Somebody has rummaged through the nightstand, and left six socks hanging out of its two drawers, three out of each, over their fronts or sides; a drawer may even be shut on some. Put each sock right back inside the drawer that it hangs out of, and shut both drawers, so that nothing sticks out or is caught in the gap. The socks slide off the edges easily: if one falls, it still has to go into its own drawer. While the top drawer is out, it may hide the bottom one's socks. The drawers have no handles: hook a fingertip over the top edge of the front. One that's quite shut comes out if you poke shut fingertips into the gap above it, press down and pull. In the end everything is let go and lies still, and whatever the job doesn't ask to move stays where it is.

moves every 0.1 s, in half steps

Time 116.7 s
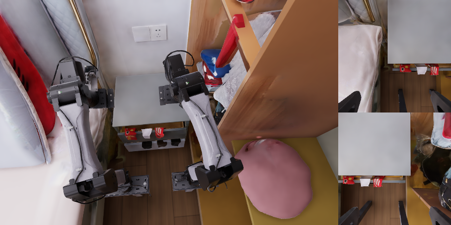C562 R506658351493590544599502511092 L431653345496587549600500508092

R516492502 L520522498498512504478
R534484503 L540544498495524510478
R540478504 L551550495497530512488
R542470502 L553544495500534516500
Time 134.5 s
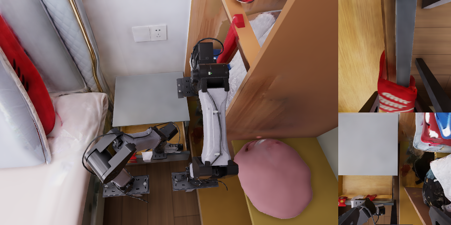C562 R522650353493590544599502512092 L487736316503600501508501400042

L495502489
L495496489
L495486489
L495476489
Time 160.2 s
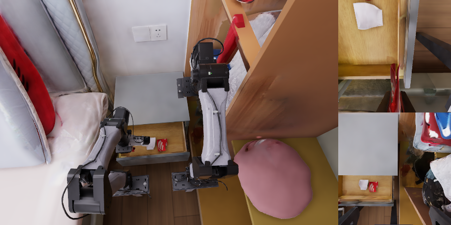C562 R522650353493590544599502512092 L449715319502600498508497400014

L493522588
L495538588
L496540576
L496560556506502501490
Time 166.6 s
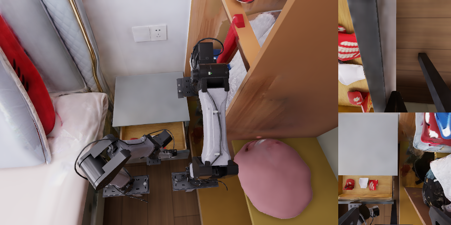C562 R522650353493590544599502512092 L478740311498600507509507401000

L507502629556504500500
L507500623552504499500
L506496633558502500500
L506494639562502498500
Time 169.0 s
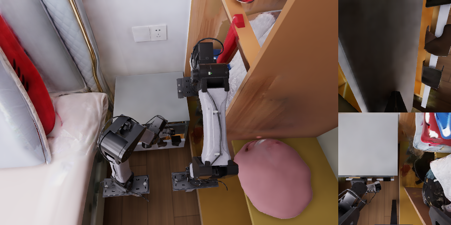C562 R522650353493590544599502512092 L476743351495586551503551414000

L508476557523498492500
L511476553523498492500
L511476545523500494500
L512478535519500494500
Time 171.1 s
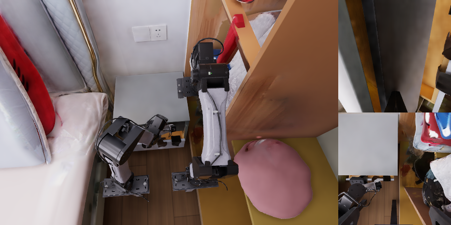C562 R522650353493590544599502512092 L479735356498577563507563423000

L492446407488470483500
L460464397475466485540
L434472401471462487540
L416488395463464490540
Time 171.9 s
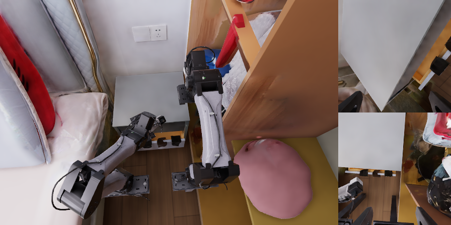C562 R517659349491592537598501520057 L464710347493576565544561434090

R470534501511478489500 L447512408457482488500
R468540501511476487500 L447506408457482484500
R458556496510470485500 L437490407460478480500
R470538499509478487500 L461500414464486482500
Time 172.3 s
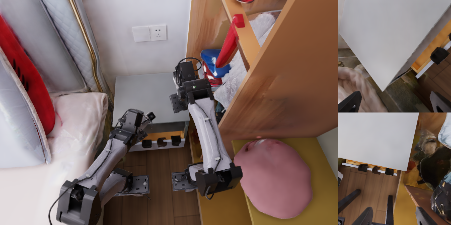C562 R511668346491593536594497533057 L454703343489579561557555439091

R472538503511478487500 L467504410462488482500
R470542503511478487500 L465506406458488480500
R460558496509472487500 L454492405460482476500
R472538501509478489500 L477500415464490478500
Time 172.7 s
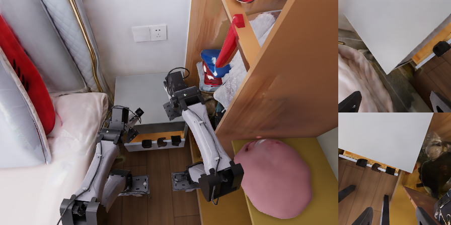C562 R505677344491594534589492545057 L443697339486581557569549446091

R472538503511478489500 L485502412464494476500
R468542503511476489500 L483502410463492472500
R458560496507472487500 L469488408463486468500
R470542499507478489500 L492496419469494471500
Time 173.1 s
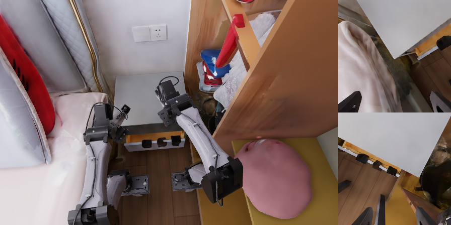C562 R499686342491594533582488556057 L432689335484584552578543455091

R470540503509478489500 L504500418467498468500
R466548502509476489500 L505502416465496464500
R458566496507472487500 L491488417466488460500
R470550499505478488500 L512500427470494463500
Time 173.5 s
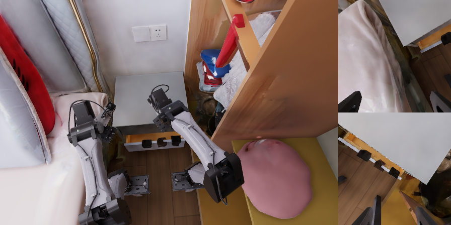C562 R495693340491594533575485565057 L423683331482586548584538462091

R467550505507478489500 L521502430472496459500
R463554504507476487500 L520500428472494455500
R456572495504472484500 L504484426473486453500
R468556499503478486500 L524496438476494457500
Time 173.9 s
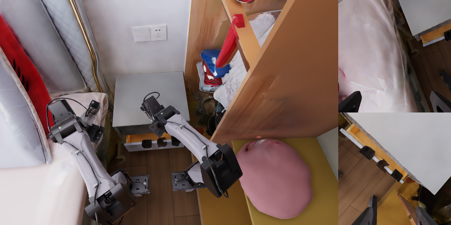C562 R488704338492595531563481575057 L412675325482589542591531473091

R468554503505478488500 L557516452480506460500
R464556502507476489500 L577532458482512462500
R454574495505470486500 L576530464484512462500
R468556497503478488500 L570528467486510464500
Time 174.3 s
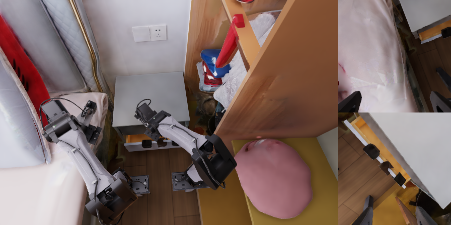C562 R483713336493595529552478582057 L412675324485591540592528471091

R468554499505478488500 L568528469485508466500
R464556500507476489500 L559524470487506471500
R456574494504470484500 L551522471487504474500
R454584493502466482500 L541520474488502479500
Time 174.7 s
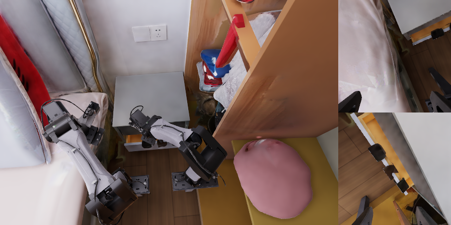C562 R476723334495596528540476589057 L417676323493592539593520468091

R454580497504466484500 L531518477488502485500
R452578499505466486500 L522514480491500489500
R452578501505470488500 L514512485493500493500
R451578503505474488500 L505510490494498497500
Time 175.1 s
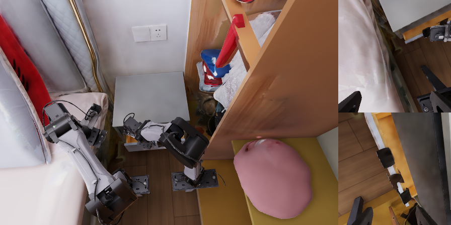C562 R470734333496596526525476594057 L420678320499593536594514467091

R451578505505476490500 L500504496
R461548510507482495500
R452542517508484497500
R443544522508484497500
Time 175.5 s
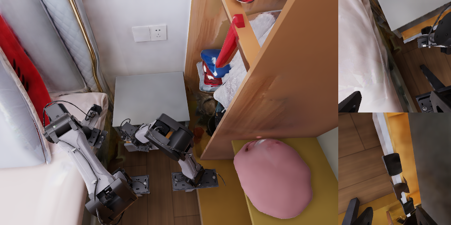C562 R465746332499597525514476596057 L420678320500594535594513467091

R438562520507480495500
R457550512507484495500
R461550510505484494500
R454552513507484495500
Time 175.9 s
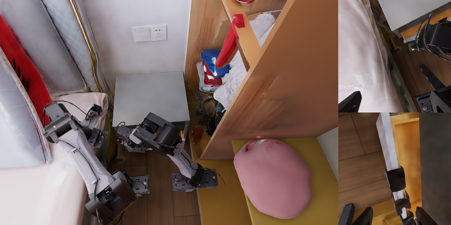C562 R458755334499597525507475597057 L420678320499594535594513467091

R446562517505482492500
R461552510505484492500
R469544507505486492500
R475538507505486494500
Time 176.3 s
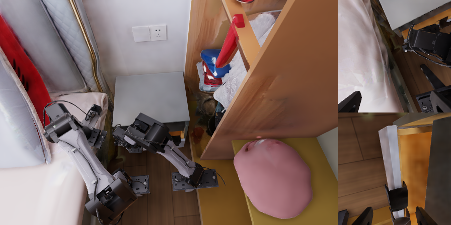C562 R452763335499597525500475597057 L420678320499594534594513468091

R473538509505488494500
R479536506503488492500
R483530504503490492500
R486526503503492494500
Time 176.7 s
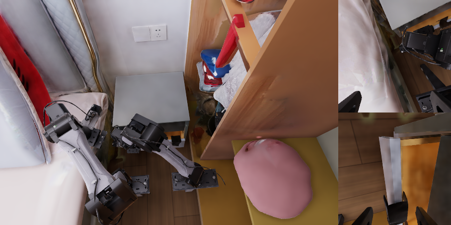C562 R448768336499597525496475597057 L420678320499594534594513468091

R492524501503492492500
R492524501503492492500
R492524501503492492500
R492524499503492492500
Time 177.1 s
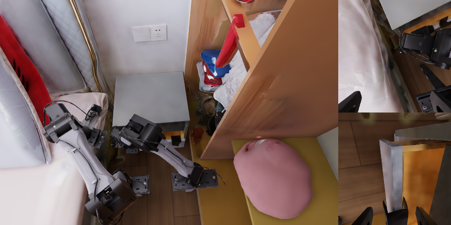C562 R446770336499597525493475596057 L420678320499594534594513468091

R498520498503494494500
R500516498503496494500
R502512498503496494500
R504512498501496494500
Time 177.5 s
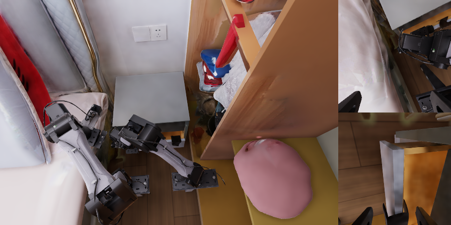C562 R446771336499597526493474596057 L420678320499594534594513468091

R504512498501496494500
R504512498501496494500
R504510498501498494500
R504506498
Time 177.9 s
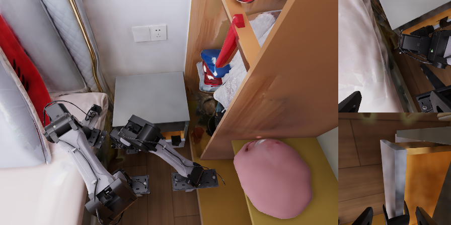C562 R446772336500597526491474596057 L420678320499594534594513468091

R504502498
hold
hold
hold
R502518502
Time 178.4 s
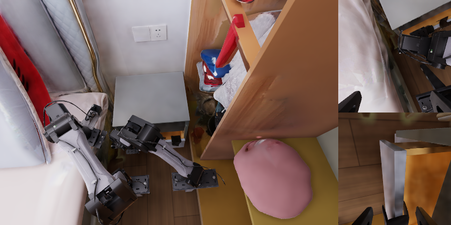C562 R446772337500596526491474596057 L420678320499594534594513468091

R502536504
R501550508
R501554510
R495544514
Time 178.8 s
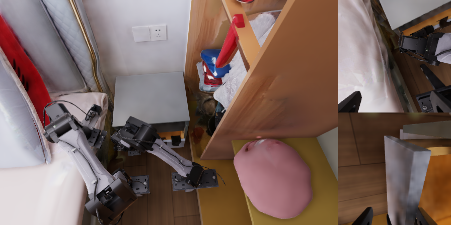C562 R448781336504597525489476596057 L420678320499594534594513468091

R488536515499500506500
R490528503495500506500
R493524491491502505500
R498514478485502505500
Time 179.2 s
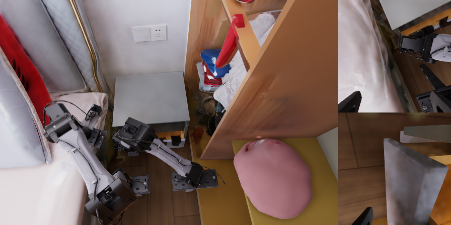C562 R447784337503597525488475596057 L420678320499594534594513468091

R500510466479502504500
R501506456476502504500
R501506448470502503500
R505504436466502502500
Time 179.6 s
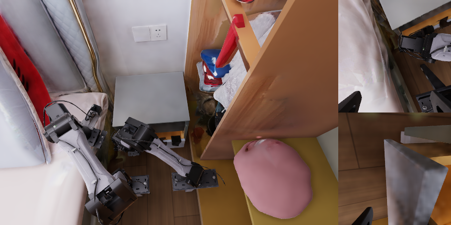C562 R446785336503597524489476596057 L420678320499594534594513468091

R506504426462502502500
R507502412458500502500
R510500401454500499500
R511496389450500499500
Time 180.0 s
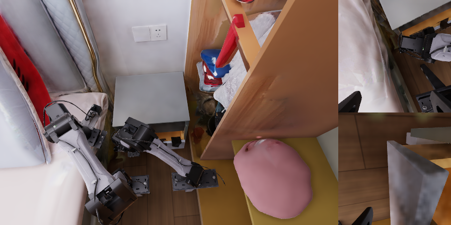C562 R446785334502598520490481598057 L420678320499594534594513468091

R514494381448500499500
R515492375448500499500
R515492371450500499500
R516492367452500499500
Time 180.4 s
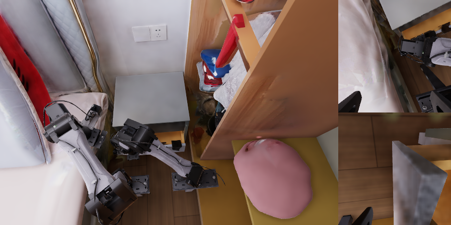C562 R446784326503599511490490599057 L420678320499594534594513468091

R516490367454500499500
R518490369456500499500
R517490371458502500500
R516490379462502500500
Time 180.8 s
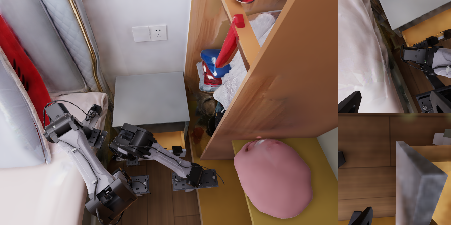C562 R447784316504600505490496599057 L420678320499594534594513468091

R516490385464502500500
R515490391466502500500
R515490395470502503500
R513482411472502503500
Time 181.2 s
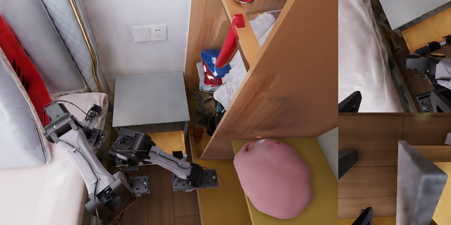C562 R448783309505600502489498599057 L420678320499594534594513468091

R512474427472502503500
R510454445472504501500
R510432459476504502500
R521410472478504500535
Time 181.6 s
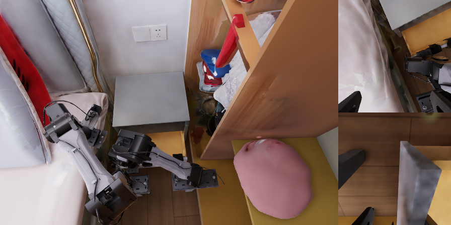C562 R448780304504600498489503599064 L420678320499594534594513468091

R532396485480504500535
R554422502488504499520
R573454512492504497500
R583480513496502496500
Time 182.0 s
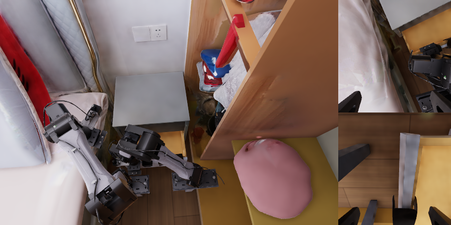C562 R455771305504600495490506599091 L420678320499594534594513468091

R555488508
R529484513501498506500
R512480519503498512500
R518480522505500511500
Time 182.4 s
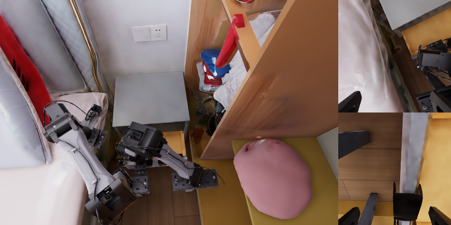C562 R462771305507600494490507599091 L420678320499594534594513468091

R518482520505502509500
R512484517505500509500
R511484515505500509500
R511482515505500509500
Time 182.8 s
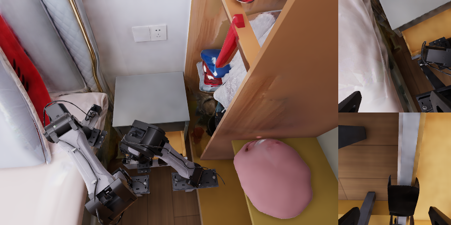C562 R465772308506600496489505599091 L420678320499594534594513468091

R511482515503502508500
R511482515503502508500
R505482513503502508500
R501482508503500506500
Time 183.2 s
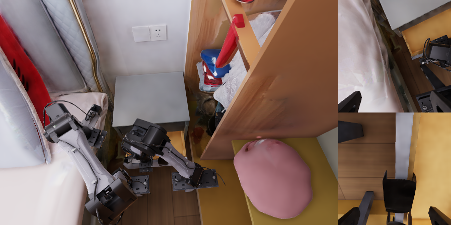C562 R467772309506600497490504599091 L420678320499594534594513468091

R497482506501500506500
R498482504501502506500
R498482504501502506500
R498482504501502506500
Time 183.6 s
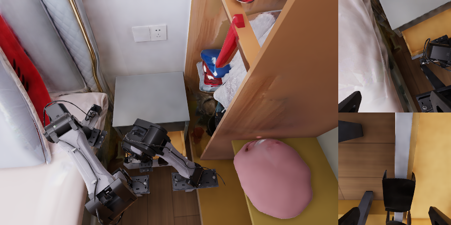C562 R467771309505600497489503599091 L420678320499594534594513468091

R498484504501502506500
R498490502
hold
hold
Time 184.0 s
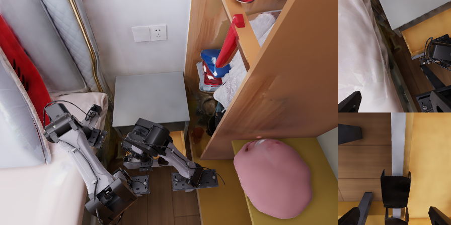C562 R467769310503600498490502599091 L420678320499594534594513468091

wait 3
R500512502
R501524506
R501534508
R505546507
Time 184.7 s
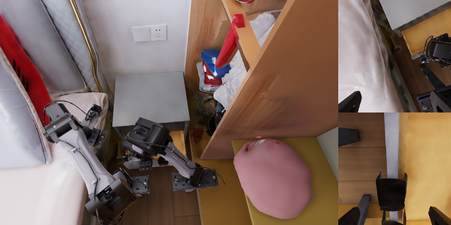C562 R466770311501600500491501600091 L420678320499594534594513468091

R508554501
R504554498
R496542500
R492532503
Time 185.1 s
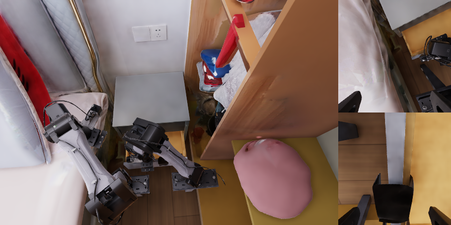C562 R468776311503600498491502600091 L420678320499594534594513468091

R490524503498498500460
R492520501498498500460
R496518500498498498460
R500518498496498498460
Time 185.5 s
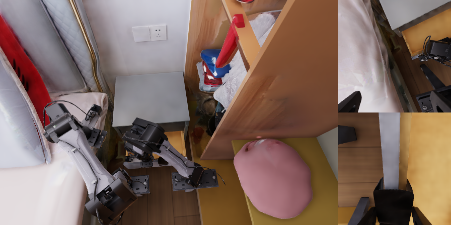C562 R467776312501600499490501600047 L420678320499594534594513468091

R502518496496500498460
R505518490494498495460
R505518490494500495460
R505516490494500497460
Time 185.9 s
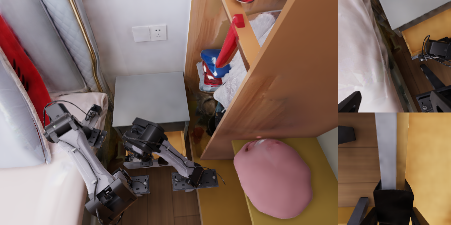C562 R466777313502600500490500599043 L420678320499594534594513468091

R505516490
R505512490
R505506490
R505496490
R505488490
R505458492
R504428496
R505396509
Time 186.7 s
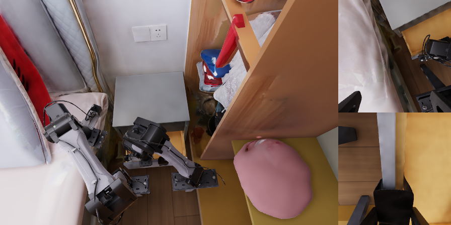C562 R466774313502600499490501599043 L420678320499594534594513468091

R506382519
R512414517
R513450509499500494490
R515480495497498492490
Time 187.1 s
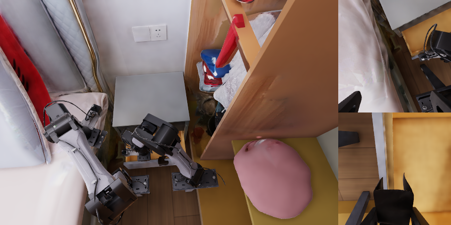C562 R465760316500600499491501600043 L420678320499594534594513468091

R513488491497498492490
R506488497
R502488498
R500488502
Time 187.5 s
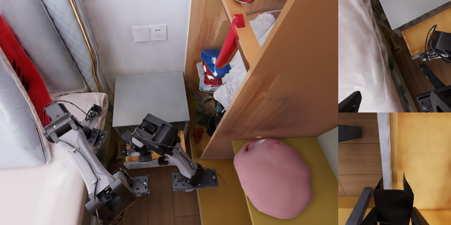C562 R467760315503600497491504600043 L420678320499594534594513468091

R498490504
R498490504
R496492504
R496496504
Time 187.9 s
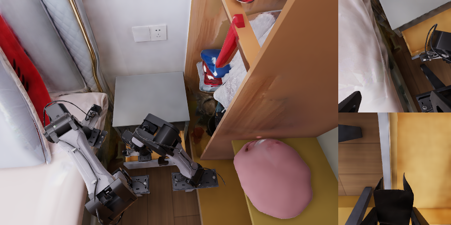C562 R467759315503600497491503600043 L420678320499594534594513468091

hold
hold
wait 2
R499502532510500501490
R496502562520500502490
